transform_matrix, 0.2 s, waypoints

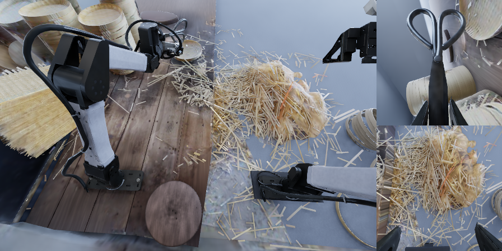R 274 -359 321, 50 -2 -86, -1 -100 1, 92. L 599 200 184, 98 4 -21, -21 23 -95, 25. Camera -68 20 573, 48 5 -88, 5 -100 -3
right matrix: 0.865 -0.015 0.502 0.274 -0.007 -1.000 -0.018 -0.359 0.502 0.012 -0.865 0.321; gripper: 0.092
left matrix: -0.005 -0.212 0.977 0.599 -0.973 0.225 0.043 0.200 -0.229 -0.951 -0.207 0.184; gripper: 0.025

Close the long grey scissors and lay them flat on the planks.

right matrix: 0.864 -0.015 0.503 0.274 -0.007 -1.000 -0.018 -0.359 0.503 0.012 -0.864 0.321
left matrix: -0.024 -0.251 0.968 0.597 -0.972 0.233 0.036 0.205 -0.234 -0.940 -0.250 0.150; gripper: 0.000
